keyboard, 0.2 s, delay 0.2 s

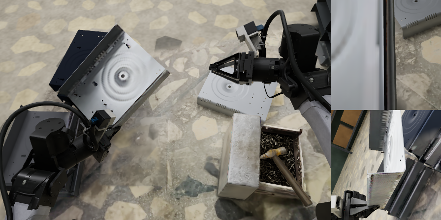R 91 474 377, -95 18 24, 27 87 42, 39. L -185 582 270, 59 46 66, 68 16 -71, 3. Camera 862, -7 87 48, 100 8 0

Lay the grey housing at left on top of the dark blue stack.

R> d21 f12 w5 k1 e2 L> a7 r7 w23 k3 q4 j1 x3
